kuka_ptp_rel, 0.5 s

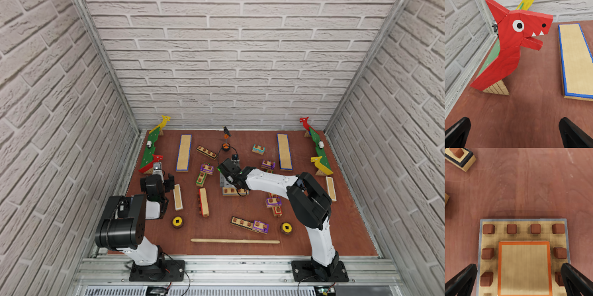R joints 47 120 84 -28 24 40, 380 5 55, 56 2 -83, 3 -100 -1, 93. L joints 4 92 21 45 -13 7, 376 367 76, 86 28 -43, 21 -96 -20, 93. Camera -118 65 903, 63 0 -78, 0 -100 0

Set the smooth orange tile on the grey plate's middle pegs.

R: PTP_REL {A1 -0.14, A2 0.49, A3 -0.19, A4 0.75, A5 -0.06, A6 -0.13}
